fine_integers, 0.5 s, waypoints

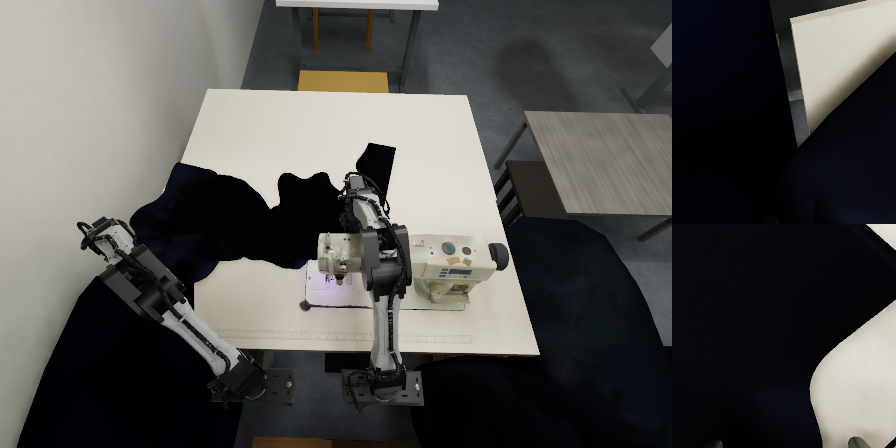R 441 -91 22, 9 7 -99, -91 -39 -11, 56. L 296 512 18, -1 0 -100, 98 -19 -1, 9. Camera -83 -32 953, 52 0 -85, 2 -100 2
44128,-9095,2227,-25370,16665,-625,5644,29593,51207,1752,-24190,-20002,99,915

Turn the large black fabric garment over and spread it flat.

44097,-9128,759,-25480,16576,-873,0,29490,50943,1698,-24127,-20195,126,0
